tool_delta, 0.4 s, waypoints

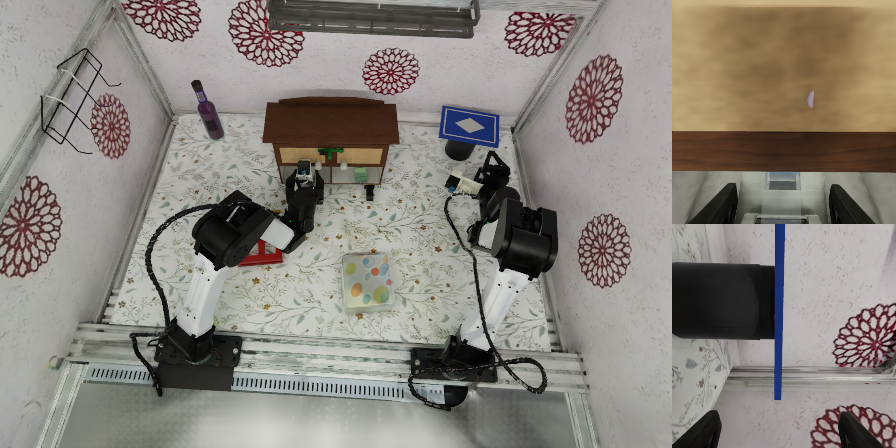R 429 822 619, 10 0 99, -1 -100 0, 72. L -75 873 616, 0 17 99, 100 3 0, 57. Camera 935, 1 89 46, 100 -1 0

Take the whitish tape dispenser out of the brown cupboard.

R500500500500500500499 L507501499500503498490
